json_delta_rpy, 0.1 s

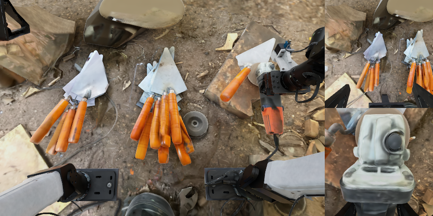R 280 -356 128, 12 -1 -99, 1 -100 1, 58. L 272 271 423, 44 -2 -90, 0 -100 2, 95. Camera 59 -4 667, 29 0 -96, -1 -100 0

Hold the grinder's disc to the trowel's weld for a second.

{"right": {"grip": 0.18}}
